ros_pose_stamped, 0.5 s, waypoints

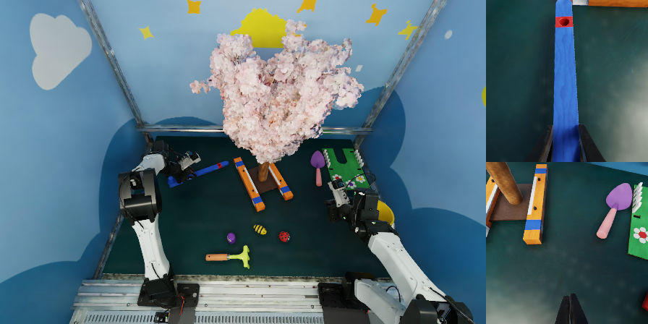R 294 -269 123, 72 25 -64, 33 -94 0, 0. L 480 289 50, 34 -59 -73, -88 -48 -1, 22. Camera -126 62 870, 64 0 -77, 1 -100 1
right_pose: {position: {x: 0.2940, y: -0.2694, z: 0.1229}, orientation: {x: -0.893, y: -0.154, z: -0.416, w: 0.071}}
right_gripper: {position: 0.0000}
left_pose: {position: {x: 0.4805, y: 0.2885, z: 0.0498}, orientation: {x: 0.799, y: -0.476, z: 0.318, w: 0.182}}
left_gripper: {position: 0.0218}

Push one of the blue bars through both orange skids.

right_pose: {position: {x: 0.2941, y: -0.2696, z: 0.1231}, orientation: {x: -0.893, y: -0.155, z: -0.416, w: 0.071}}
left_pose: {position: {x: 0.4848, y: 0.2736, z: 0.0344}, orientation: {x: 0.768, y: -0.511, z: 0.322, w: 0.212}}
left_gripper: {position: 0.0000}
